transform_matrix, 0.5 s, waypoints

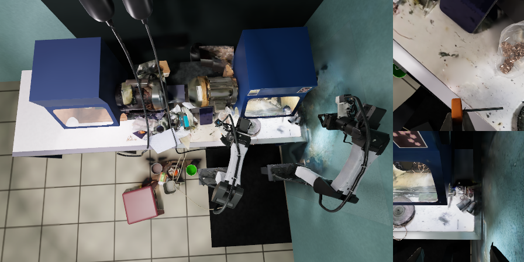R 261 -267 351, 55 0 -83, 0 -100 0, 59. L 234 171 134, 28 23 -93, 67 -74 2, 8. Camera 74 336 1190, 18 -1 -98, -6 -100 0
right matrix: 0.833 0.001 0.553 0.261 0.002 -1.000 -0.001 -0.267 0.553 0.001 -0.833 0.351; gripper: 0.059
left matrix: 0.686 0.671 0.280 0.234 0.631 -0.741 0.231 0.171 0.362 0.018 -0.932 0.134; gripper: 0.008

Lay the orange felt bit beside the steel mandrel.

right matrix: 0.834 0.001 0.552 0.261 0.001 -1.000 0.000 -0.267 0.552 0.001 -0.834 0.351; gripper: 0.060
left matrix: 0.891 0.106 0.441 0.231 0.083 -0.994 0.071 0.070 0.445 -0.027 -0.895 0.126; gripper: 0.000
